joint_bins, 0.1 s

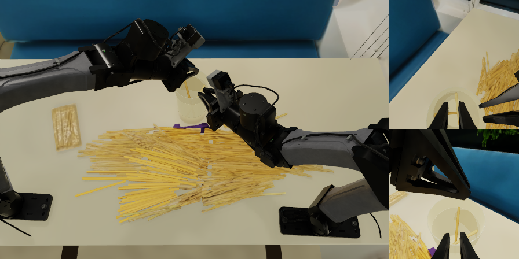R joints 50 82 29 41 6 0, 276 -91 168, 70 68 -21, 69 -72 0, 15. L joints -55 109 92 -18 2 0, 320 -58 209, 44 -68 -58, -84 -55 1, 14. Camera -176 -89 850, 45 2 -89, 5 -100 0

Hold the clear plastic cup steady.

128 115 133 115 128 128 39 128 127 131 125 128 128 39
